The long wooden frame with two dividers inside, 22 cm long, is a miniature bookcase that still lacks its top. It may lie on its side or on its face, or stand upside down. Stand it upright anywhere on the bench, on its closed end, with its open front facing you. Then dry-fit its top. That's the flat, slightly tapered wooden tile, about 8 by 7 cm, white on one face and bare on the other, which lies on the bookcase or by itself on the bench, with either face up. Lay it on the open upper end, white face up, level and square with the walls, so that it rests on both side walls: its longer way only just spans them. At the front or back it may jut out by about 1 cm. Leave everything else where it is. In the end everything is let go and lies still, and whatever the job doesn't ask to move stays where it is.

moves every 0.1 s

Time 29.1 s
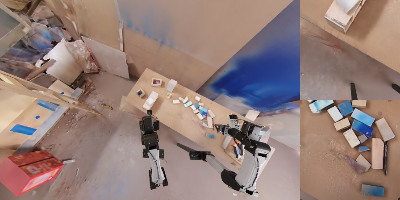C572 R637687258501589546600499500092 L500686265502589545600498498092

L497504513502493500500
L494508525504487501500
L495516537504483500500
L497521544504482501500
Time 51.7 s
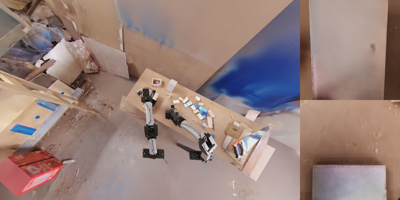C572 R557760293498588548600499507092 L502739325518595526584499446091

L499502501
L499501502
hold
hold
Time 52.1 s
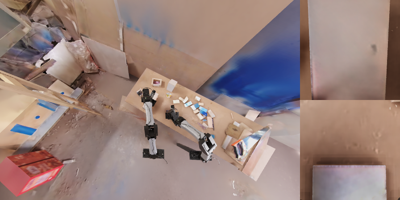C572 R557760293498588548600499507092 L502740325518595526584499446091

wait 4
L500501501
L500502503501500500500
L501506505
L502510506
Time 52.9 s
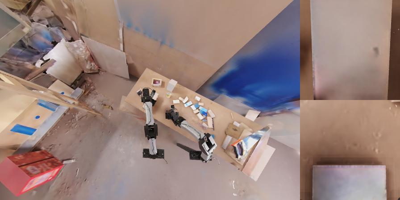C572 R557760293498588548600499507092 L502741326517595527584500446091

R500502501 L502514505
R500504502 L502514504
R500505503500499500500 L501511504
R500505503 L502508505
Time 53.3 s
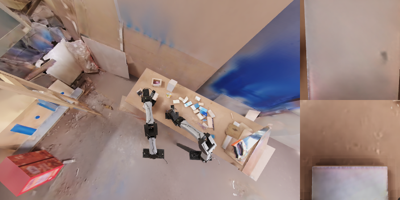C572 R557761293498588548600499507092 L502745326518595526584499446091

R501506504 L503507504
R501507505499499500500 L503508503
R502507506 L503507502
R502504504 L503504502
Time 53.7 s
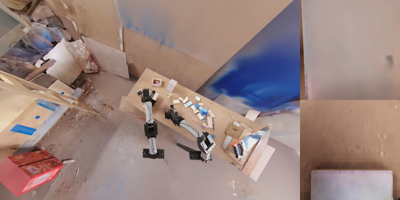C572 R556763294498588548600499507092 L502747327517595526584499446091

R502502502 L504502502
L504501501
R501500502 L504501501
L504501500
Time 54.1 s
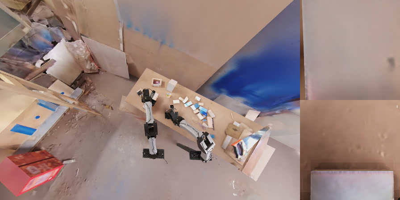C572 R556763294498588548600498507092 L502747327518595527585499447091

L503501500
hold
hold
hold
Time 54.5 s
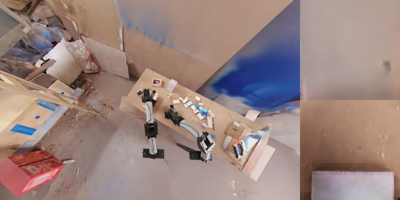C572 R556763294498588547600498508092 L503747327518595527585499447091

hold
hold
hold
hold
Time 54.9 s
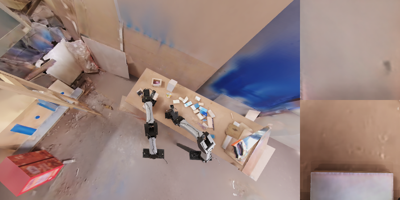C572 R556763295497588547600499509092 L503747327518595527585499447091

hold
R500501499500500500460 L499500500499500500460
R500501500500500500460 L499499500499500500460
R500501500500500500460 L499499500499500500460
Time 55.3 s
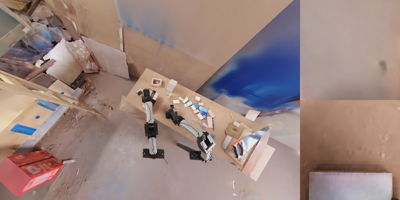C572 R556763295497588547600499509077 L503747327518595527585499447076

R500501500500500500460 L499499500499500500460
R500501500500500500460 L499499500499500500460
R502497497499500499490 L500496496498501500490
R505493494497500498490 L501494493497502500490
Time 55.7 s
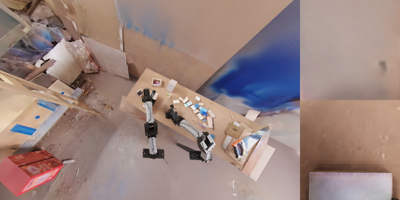C572 R556763295497588547600499509077 L503747328518595527585499447076

R508478493497500498490 L506483490498507500490
R511463491497500498490 L511473487499512500490
R521454489 L517473484501517500490
R529446487 L522473485503520500490
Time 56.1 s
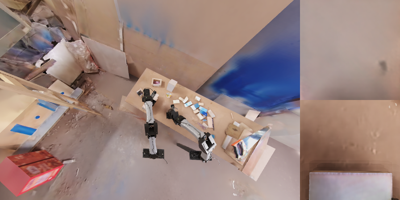C572 R559758294498590544600498509077 L504746325518596522580498441076

R534442486501500501490 L526473485505522499490
R528458485 L523473486505518498490
R532473478498500499490 L524472483504518497490
R536483473495500498490 L525471481505518497490
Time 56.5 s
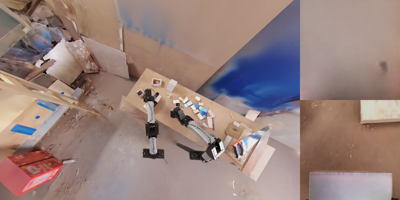C572 R566745294496587548600500507077 L508747323521596519571499430076

R543482470495500498490 L527470478504520497490
R534479477497500499490 L524470481505517497490
R533474478 L525469483505517497490
R533476475497499499490 L525469480505518496490
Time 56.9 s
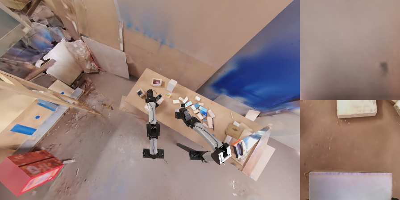C572 R576739291497588548600501506077 L513747319522596515561498421076

R541478470496500498490 L527469479505520496490
R534482473496500498490 L524468481505517495490
R534482473496499499490 L525468481505517495490
R534482471496499499490 L526468479504517495490
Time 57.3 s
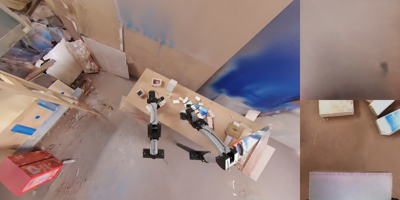C572 R587733288498588547600501504077 L517747315524596511549498413076

R540481468495499499490 L528468476504519495490
R531484472496499499490 L525468479504516495490
R530483472496499499490 L525468478504516494490
R531485470495498500490 L524468478504517494490
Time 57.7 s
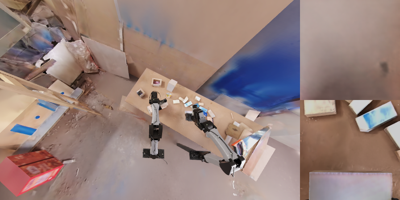C572 R597727285498588548600501502077 L523747311525596507537497407076

R538483467495499500490 L526468476504519494490
R530486471496499500490 L523468479504515494490
R527485471496499500490 L524468478504516494490
R527486470496498500490 L524468477503516494490
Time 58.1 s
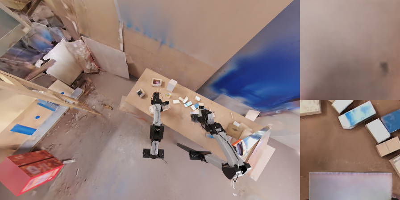C572 R607721281499588547600501500077 L527747308527596504524497403076

R534483470496499501490 L526468475503518495490
R526483473497499501490 L522469477503515494490
R523481474498498501490 L523470476503515494490
R523479475498498501490 L522470475502515494490
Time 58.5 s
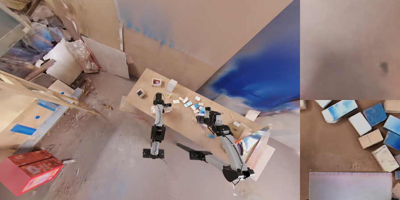C572 R618718277500589545600501498077 L532747304527596500511497401076

R531472476500499502490 L524470473502517494490
R523472480 L522469476502514494490
R521471479502498502490 L522470475502515494490
R520472478501498502490 L522470475502515494490
